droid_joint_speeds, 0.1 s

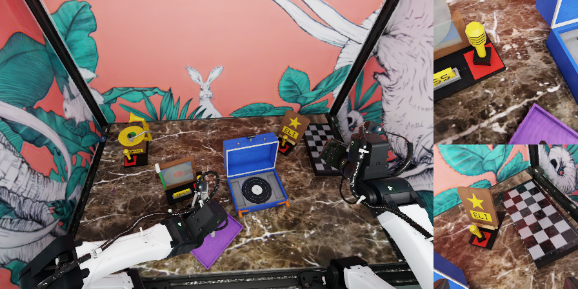R joints 6 53 57 -34 20 28, 308 -330 289, 83 -27 -48, -42 -88 -23, 77. L joints -60 75 38 -17 -36 -40, 235 86 105, 74 -13 -66, -16 -99 1, 41. Camera -86 54 827, 63 -3 -78, -6 -100 -1

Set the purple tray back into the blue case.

[0.00, 0.00, 0.00, 0.00, 0.00, 0.00, 0.19, -0.35, 0.27, 0.48, -0.80, 0.29, -0.77, 0.57]
